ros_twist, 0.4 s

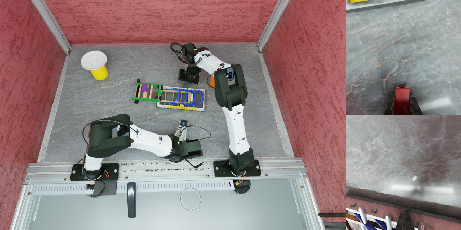R 431 -96 29, 3 26 -97, -13 -96 -26, 0. L 139 -61 16, 62 -12 -77, -26 -97 -6, 17. Camera -195 -17 917, 46 -2 -89, -3 -100 0

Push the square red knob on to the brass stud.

right_twist: {linear: {x: 0.000, y: 0.000, z: 0.000}, angular: {x: 0.00, y: 0.00, z: 0.00}}
right_gripper: {position: 0.000}
left_twist: {linear: {x: 0.001, y: -0.010, z: 0.042}, angular: {x: -0.06, y: -0.01, z: 0.00}}
left_gripper: {position: 0.000}
